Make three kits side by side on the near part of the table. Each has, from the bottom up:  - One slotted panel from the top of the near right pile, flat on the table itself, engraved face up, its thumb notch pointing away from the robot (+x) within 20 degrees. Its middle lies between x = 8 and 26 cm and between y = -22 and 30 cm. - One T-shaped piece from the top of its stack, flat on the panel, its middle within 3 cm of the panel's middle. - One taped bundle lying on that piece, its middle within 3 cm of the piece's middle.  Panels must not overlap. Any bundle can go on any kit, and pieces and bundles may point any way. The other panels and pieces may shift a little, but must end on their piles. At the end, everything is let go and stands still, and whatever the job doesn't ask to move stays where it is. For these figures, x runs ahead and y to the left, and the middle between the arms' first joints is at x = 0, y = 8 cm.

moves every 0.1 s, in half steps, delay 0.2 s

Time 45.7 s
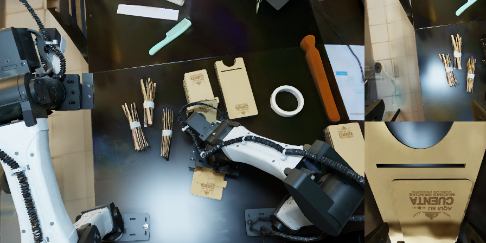C570 R527729291497600496599503484089 L445653318500588547600499502094

R495500507
R495500507
R493500505
R493500505
R493500507
R495500507
R495500507
R493500505
R493500505
R493494507
R494488509
R492474510
R490462510
R488438512
R488418512
R488388512506498501500
R490362512508496501500
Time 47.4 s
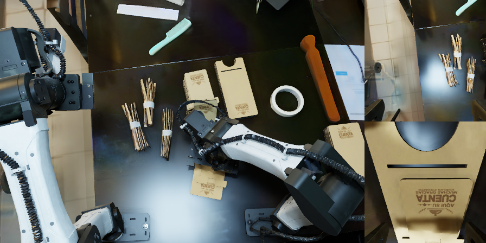C570 R525725292497600496599502484089 L445653318500588547600499502094

R460380540522492496500
R435410567535488490500
R407458580544486484500
R394494588547486481500
R397510584546490486470
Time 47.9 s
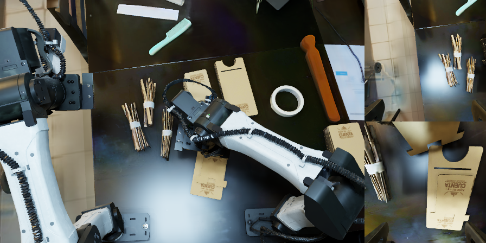C570 R513707302494599509599506490089 L445653318500588547600499502094

R397508584548492493470
R415504572543496500484
R431506559535498504500
R455506545525500506500
R466504537521500506500
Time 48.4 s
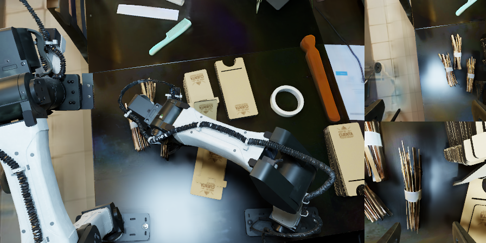C570 R498714311503596526600498497060 L445653318500588547600499502094

R471494530518500507500
R476490525515500505500
R483492519513500502500
R485492517511500502500
R484492515511500502500
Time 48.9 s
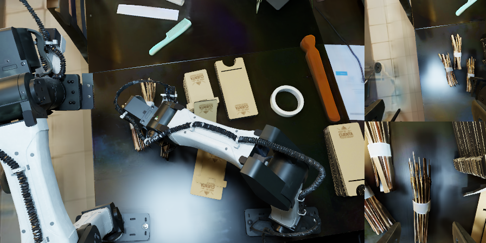C570 R495716314501595530600500496060 L445653318500588547600499502094

R484490515511500502500
R484490515511500502500
R484490515511500502500
R484490515511498502500
R484490515511498502500
R486490515511498502500
R486490513509498503500
R488492510508498501500
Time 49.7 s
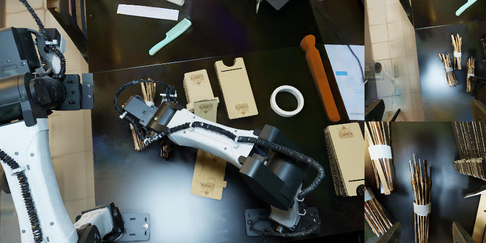C570 R495716314501595531600500496060 L445653318500588547600499502094

R488492510508498501500
R488492510508498501500
R488492510506498501500
R488492510506498501500
R488492510507498503500
R488490510507498503500
R488490510507498503500
R488490510507498503500
R488490510507498503500
R487498508506498501500
R487506508506498501500
R487520508506498501500
R489532506506496501500
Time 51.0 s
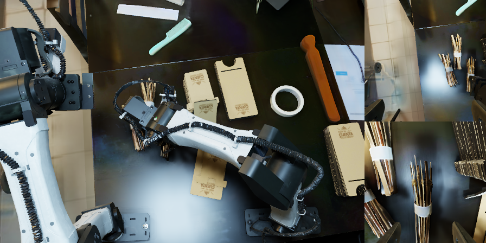C570 R495716314501595532600500496060 L445653318500588547600499502094

R492546503506496501500
R494556501506494501500
R490550502506494501500
R487542504506494501500
R485528507507494503500
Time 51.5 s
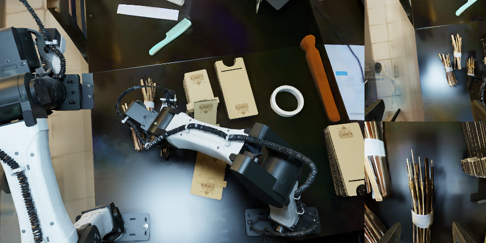C570 R495725314502595532600500496060 L445653318500588547600499502094

R487524506507494503500
R491516504506494501500
R492510503506494499500
R494504503506494499500
R496504503504496499500
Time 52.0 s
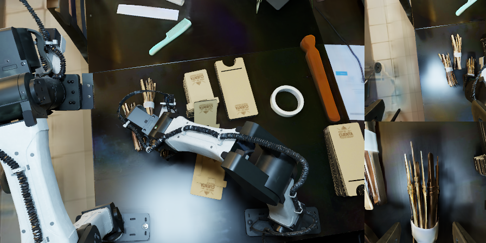C570 R494729314500594533600502497060 L445653318500588547600499502094

R498504502504496497500
R498502502504496497500
R498502502504496497500
R498502502504496497500
R498502502504494497500
R498502502504494497500
R498502502504496497500
R498502502504496497500
R498502502504496497500
R498502502504496497460
R498502502504496497460
R498502502504496497474
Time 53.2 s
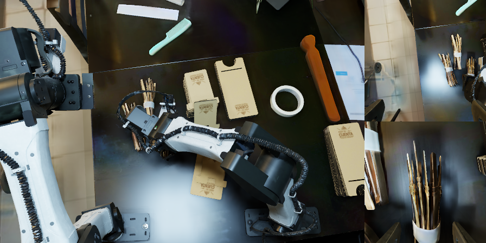C570 R493729314499594533600502497042 L445653318500588547600499502094

R498502502504496497486
R498502502504496499486
R498502502502498500486
R500504502
hold
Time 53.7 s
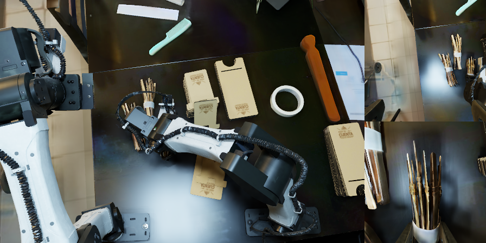C570 R493729314500594534600501499031 L445653318500588547600499502094

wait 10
R500494502
R500484502
R500468502
R500450502
R500416502
R498380502
R497332505
R500296502
R539298477503504504490
R582322449500508500490
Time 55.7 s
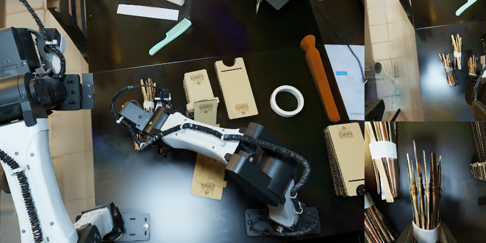C570 R490716316500594534600501499031 L445653318500588547600499502094

R635388413497514494490
R658440394495518495490
R669494386495522493490
R658516394496524499490
R623548417500524502490
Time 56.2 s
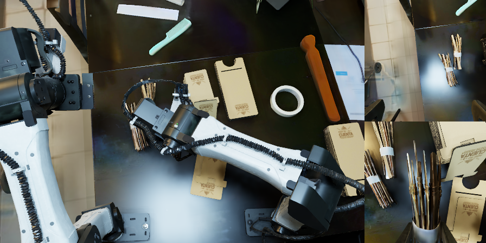C570 R510699303501594535600500495031 L445653318500588547600499502094

R594576436503522508490
R547586469506516511490
R509582492507512515490
R480550512510510521490
R470534516509508519490
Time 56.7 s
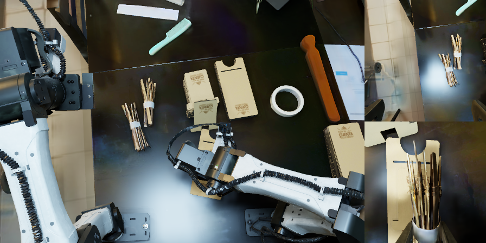C570 R531719288510594531599494487031 L445653318500588547600499502094

R476518512507508515490
R483510509506506511490
R487500506504506509490
R491494506503506508490
R494490503503506506490
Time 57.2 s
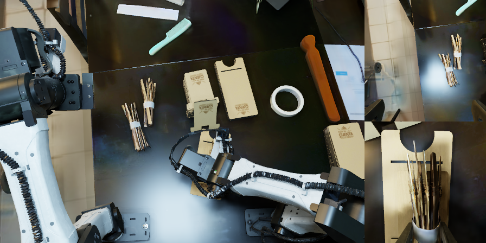C570 R529725290506594534599499486031 L445653318500588547600499502094

R498488502503506504490
R500488500501506504490
R500488500501506504490
R500490500
R500490500
R502490500
R502488500
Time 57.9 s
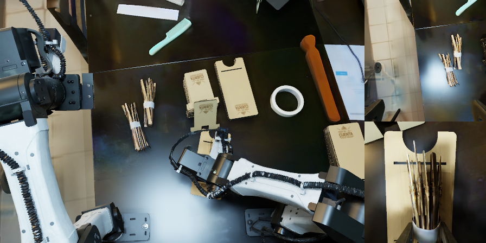C570 R528725290505594534599500486031 L445653318500588547600499502094

R502488500
R500488500
R502488500
R500494500
R498500500
R498502500
R498504500500504502490
R496500501
R496498501
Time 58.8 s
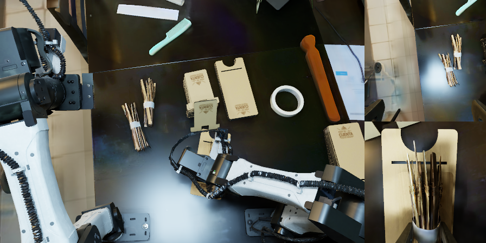C570 R528727290505594534599500486031 L445653318500588547600499502094

R496494501
R498494500
R498494500501504504524
R498494500501504504524
R498494498501504504518
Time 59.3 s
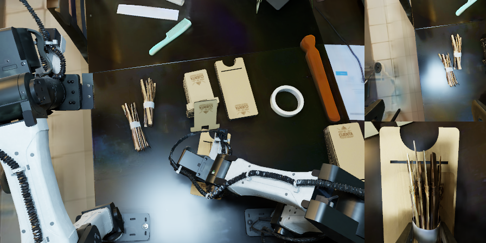C570 R528728290505594534599500486035 L445653318500588547600499502094

R500492498
R500492498
R502492498
R502492498
R502492498
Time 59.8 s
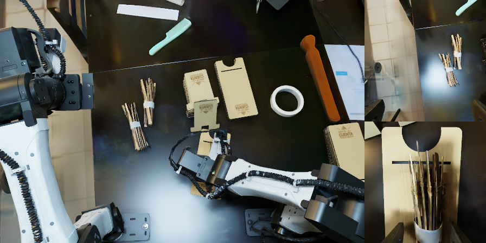C570 R527728290504594535599501486053 L445653318500588547600499502094

R502492498
R502492498
R502492498
R500492498
R500492500
R500492500
R500492500
R500492500
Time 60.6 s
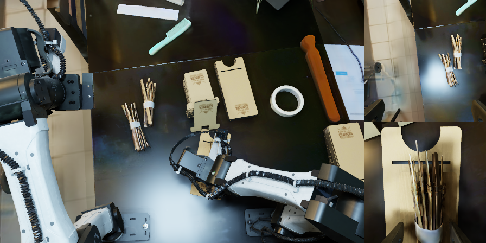C570 R527728290504594534599501484053 L445653318500588547600499502094

R500492500
R500492500
R500492500
R500486500
R498478500
R492466503
R489456504
R491434504
R496418501
R526402520495498493500
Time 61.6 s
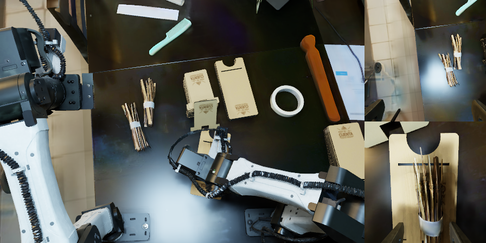C570 R526722291503594535599502484053 L445653318500588547600499502094

R556396539491496485500
R598422562481492475540
R625452571472484470540
R640482564464476472522
R638494554462468478500
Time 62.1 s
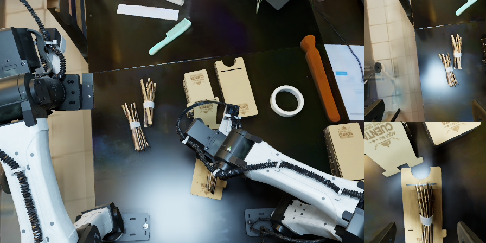C570 R536704303510594533598498478092 L445653318500588547600499502094

R633498541463462486500
R630500536462460495500
R634502521465458500500
R634500512467458506500
R635500496472458511500
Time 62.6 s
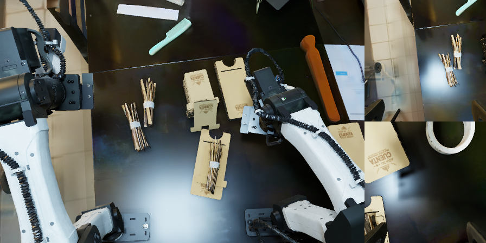C570 R569702313519597516597483484093 L445653318500588547600499502094

R634498486474456515500
R632500468481456518500
R630500456483456519500
R624506441490456522500
R620512434494456521500
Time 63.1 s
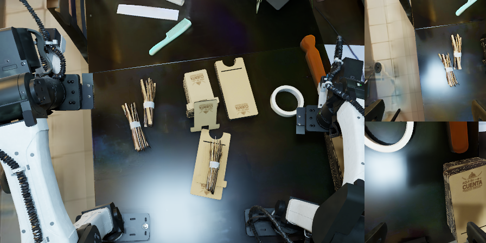C570 R603700307516599503599484494093 L445653318500588547600499502094

R597536442500458520500
R578554458503460518500
R543562492508464513500
R519570515510470510500
R505560526512478508500
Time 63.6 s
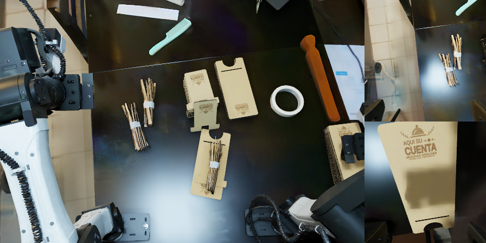C570 R624705291508600497600492505093 L445653318500588547600499502094

R503550528511486506500
R505534526511490504500
R502526524511492504500
R500522520511494506500
R495522517510494508500
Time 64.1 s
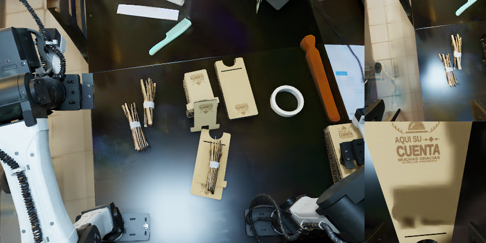C570 R625710292508600498599493512093 L445653318500588547600499502094

R495520515508494509500
R493520516508494509500
R495520515508494509500
R495520515508494509500
R495520515508494509500
R495520517507494507500
R495520517507494507500
R495520515508494509500
R495520515508496509500
R495520515508496509500
R493522516508496509500
R493526516506496511500
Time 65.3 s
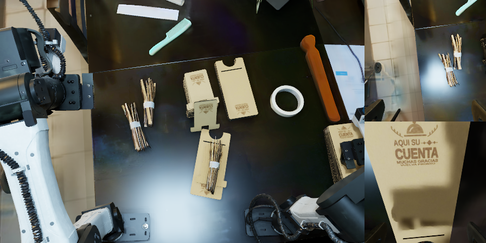C570 R625711292507600499599493513093 L445653318500588547600499502094

R493528516506496511500
R493528516506496513500
R493524518508496511500
R495522517508496509500
R495520517510496508500
R495518517508496509500
R495518515508496509500
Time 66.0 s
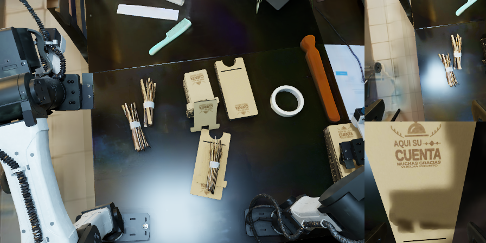C570 R625712292506600498599494513093 L445653318500588547600499502094

R495518517508494509500
R495518515508496509500
R495518515508496509500
R495518515508496509500
R495518515508496509500
R495518515508496509500
R495518517508496509500
R495516515507496507500
R496510511507496503500
R497506507505496503500
R497506505
R497506505
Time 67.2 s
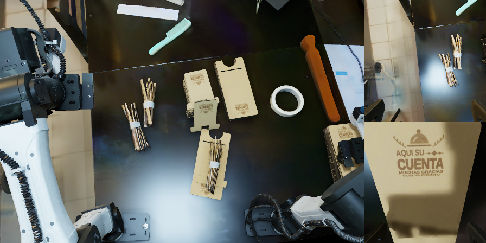C570 R625714294503600500599497514093 L445653318500588547600499502094

R497506505
R499506504
R499506504
R499506504
R499506504
R499506504
R498504502
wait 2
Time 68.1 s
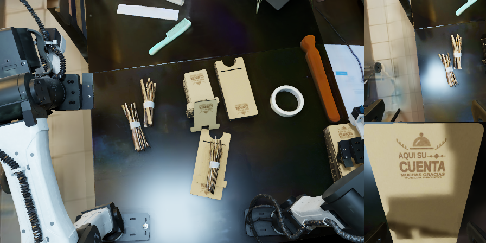C570 R625714295502600502599498516093 L445653318500588547600499502094

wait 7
R500504498
R498508498498502502500
R498510498
R500508498496502503500
R500506500
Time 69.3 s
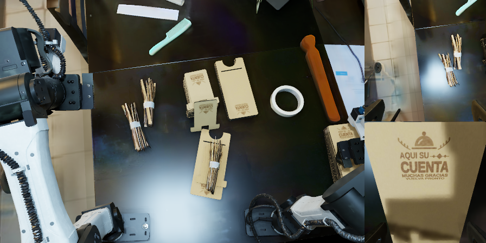C570 R624715294501600501599499516093 L445653318500588547600499502094

hold
hold
hold
hold
hold
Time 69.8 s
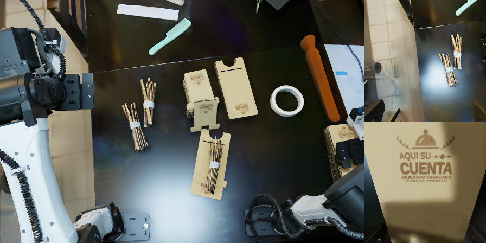C570 R624716294500600500599500515093 L445653318500588547600499502094

hold
hold
R502496502
R502496500
R502496500
R502496500
R502496500
R502496500
R502496500
R502496502
R502496500
hold
R502496500
hold
R502496502
R502496500
R502496500
hold
hold
hold
hold
hold
hold
hold
hold
hold
hold
hold
hold
hold
R500502500
R500502500
hold
hold
hold
hold
R500504500
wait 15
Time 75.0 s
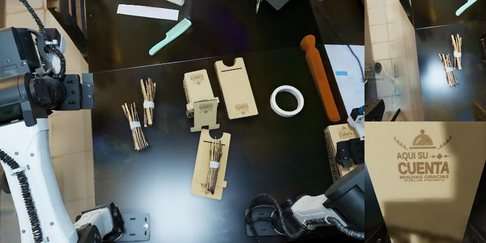C570 R624716294500600500599500515093 L445653318500588547600499502094

hold
hold
R500498500
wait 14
R500496500
R500496500
hold
hold
hold
hold
hold
hold
hold
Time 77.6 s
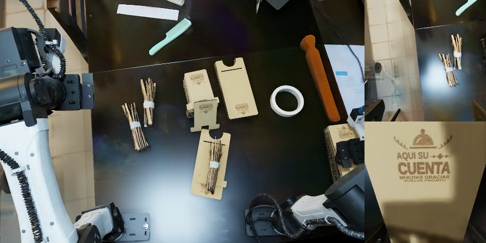C570 R624716294500600500599500515093 L445653318500588547600499502094

hold
hold
R500500500502500500490
R500500500502500500490
R500500500502498500493
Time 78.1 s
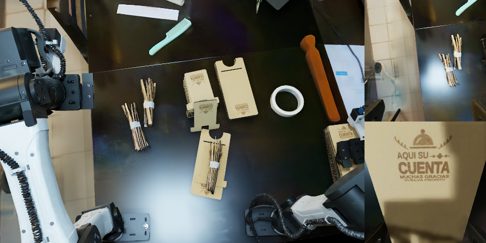C570 R624716294500600500599500515090 L445653318500588547600499502094

R500500502502498500494
R500500502502498500494
R500500502502500500504
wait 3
R498492502
R498484502
R500470502
R500456502
R495436505502494498500
R487420508502490500500
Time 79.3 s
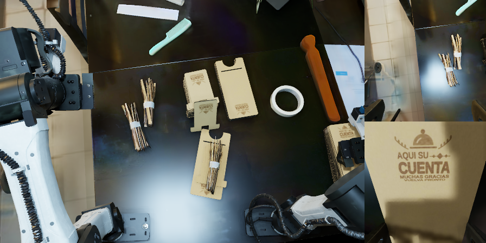C570 R625713295500600500599500515089 L445653318500588547600499502094

R452416537502462500500
R418424564500434500500
R380446580498410502500
R369464576496404503500
R363476565498404500500
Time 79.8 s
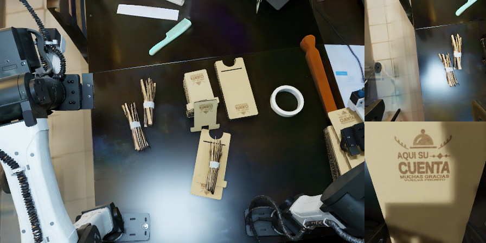C570 R617700306501600501591498540089 L445653318500588547600499502094

R361480562498402500500
R355482552500402500500
R354482545500402500500
R351488529498404500500
R347492519496406501500
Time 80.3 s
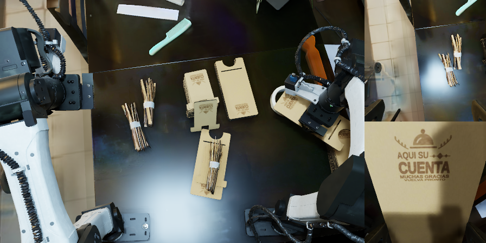C570 R584696321501600502541498591089 L445653318500588547600499502094

R345496506496406499500
R345496497496406499500
R347496483496408499500
R349494474496410499500
R352496457496410499500
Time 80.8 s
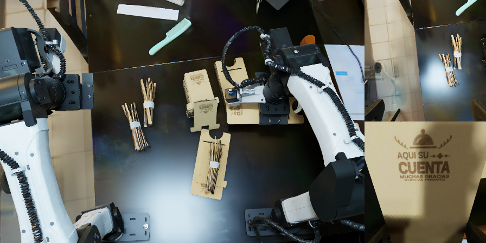C570 R554694324500600502484498599089 L445653318500588547600499502094

R354496447496410499500
R360498434495410497500
R363498425495410497500
R370504412495412497500
R377512404497412496500
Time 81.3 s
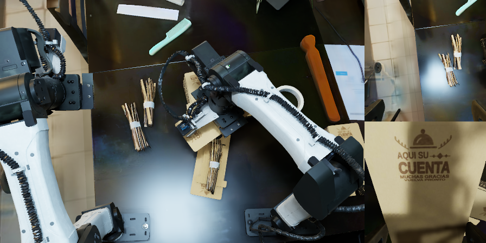C570 R519692313499600502427497568089 L445653318500588547600499502094

R394540399497416494500
R405566399497420494500
R430608429497440496500
R451646456500458500500
R472654483500476502500
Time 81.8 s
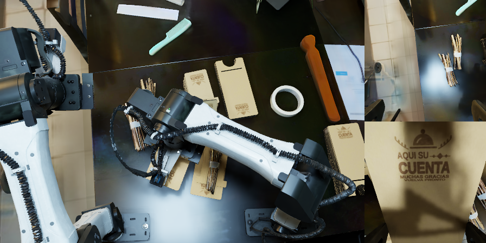C570 R499698295501600500403501526089 L445653318500588547600499502094

R476640502501488508500
R471604509504492511500
R472580511504494511500
R477558506504496509500
R485550505501496508500
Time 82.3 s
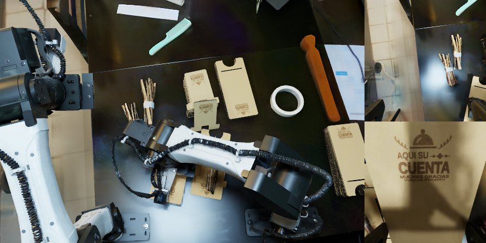C570 R497722293502600500402502518089 L445653318500588547600499502094

R492538501
R498530498
R499526496
R503524493
R503522493
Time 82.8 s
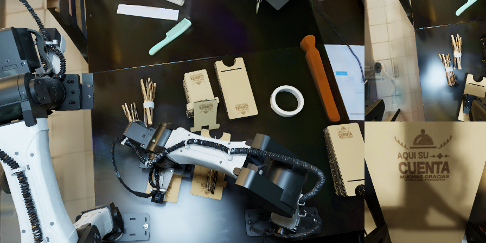C570 R495724293499600501402499517089 L445653318500588547600499502094

R505522493
R505522493
R505522493
R505522493
R505522493
R505520495
R501514496
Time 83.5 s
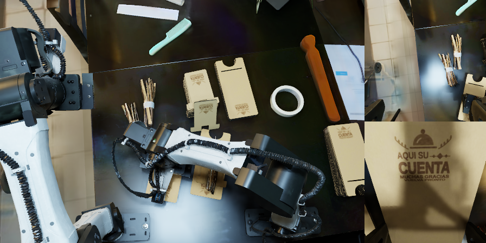C570 R496726293500600501401499517089 L445653318500588547600499502094

R498506498
R498502498
hold
hold
hold
